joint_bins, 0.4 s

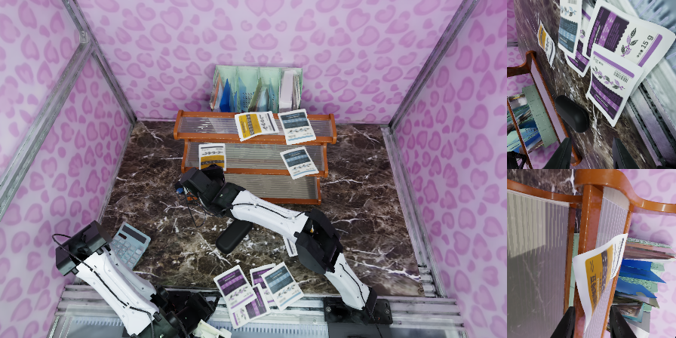R joints 62 129 115 -30 42 -58, 377 151 183, 84 14 -53, 52 13 85, 32. L joints -133 60 32 -62 -48 0, 2 123 105, 55 -49 -67, -50 45 -74, 36. Camera -97 1 973, 52 2 -85, 4 -100 -1

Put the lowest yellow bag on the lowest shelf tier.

143 112 117 111 139 144 90 128 128 128 128 128 128 102
